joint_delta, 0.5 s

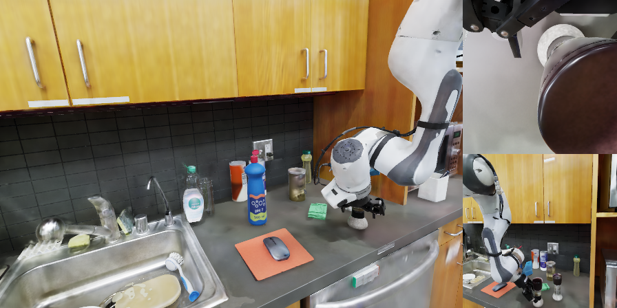R joints 3 12 -3 -146 -91 146 -35, 461 -79 50, 30 -56 -78, 88 48 -1, 87. Camera -21 575 441, 90 -38 -21, -40 -91 -8

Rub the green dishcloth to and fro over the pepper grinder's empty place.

R517402546452618477409499
